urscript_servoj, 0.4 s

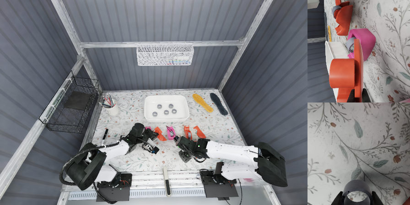R joints 59 72 35 -39 6 23, 128 -118 45, 20 16 -97, 58 -81 -1, 35. L joints -35 77 25 19 23 104, 244 50 93, 38 -76 -53, -26 46 -85, 9. Camera -121 66 886, 63 0 -77, -2 -100 -1
servoj([1.0322, 1.2529, 0.6041, -0.6769, 0.1060, 0.3976]) # right
rq_move(162) # right
servoj([-0.6180, 1.3415, 0.4403, 0.3235, 0.4040, 1.8116]) # left
rq_move(230) # left

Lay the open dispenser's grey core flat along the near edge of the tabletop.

servoj([1.0401, 1.2776, 0.5453, -0.5809, 0.1299, 0.4124]) # right
rq_move(255) # right
rq_move(255) # left
